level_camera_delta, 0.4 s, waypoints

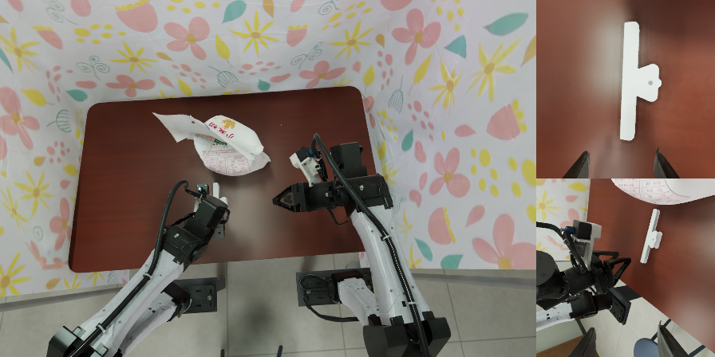R 31 673 156, -80 60 5, 59 77 25, 45. L -175 820 131, -3 92 40, 100 1 6, 46. Camera 909, -1 95 30, 100 1 0

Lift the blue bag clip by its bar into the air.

R500500500500500500499 L505573508500502500499
